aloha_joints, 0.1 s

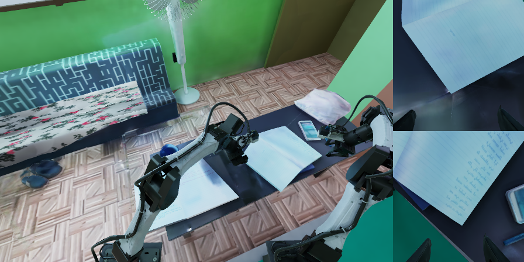R joints -36 135 128 -87 -19 -104, 391 -523 101, 15 30 -94, 92 -38 3, 56. L joints -44 134 120 -45 19 26, 379 -129 106, 14 -57 -81, -97 -25 0, 88. Camera -40 50 802, 62 2 -79, -1 -100 -3
[-0.763, 2.332, 2.096, -0.788, 0.327, 0.460, 0.96, -0.625, 2.349, 2.232, -1.516, -0.332, -1.815, 0.61]

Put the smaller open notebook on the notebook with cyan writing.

[-0.796, 2.438, 2.182, -0.787, 0.271, 0.402, 0.95, -0.628, 2.429, 2.266, -1.512, -0.323, -1.830, 0.61]
